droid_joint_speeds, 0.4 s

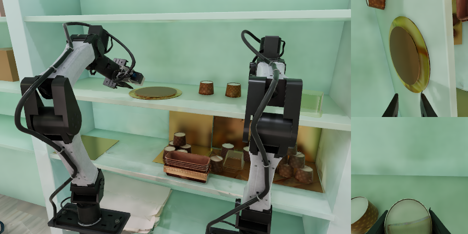R joints -5 72 76 -20 0 1, 412 -262 382, 96 -6 -28, -7 -100 -1, 51. L joints 9 66 87 -61 28 111, 298 199 367, 75 -35 -56, -51 24 -83, 26. Camera -522 -154 553, 92 21 -34, 23 -97 0

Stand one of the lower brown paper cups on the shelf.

[0.01, 0.04, -0.14, 0.04, 0.01, 0.01, 0.46, 0.00, 0.00, 0.00, 0.00, 0.00, 0.00, 0.70]
